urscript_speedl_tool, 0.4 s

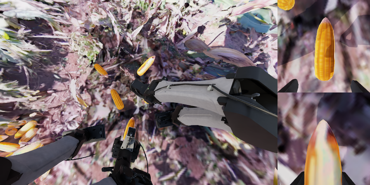R 134 549 152, 29 88 37, 77 1 -63, 47. L -23 523 -118, 6 92 39, 96 4 -26, 74. Camera 715, 7 96 26, 100 -7 0

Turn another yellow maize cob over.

speedl(in_tool([0.034, -0.066, -0.076, 0.47, -0.36, 0.12]), a=5) # right
rq_move(157) # right
speedl(in_tool([0.126, -0.074, -0.029, -0.48, -0.01, -0.53]), a=5) # left
rq_move(48) # left
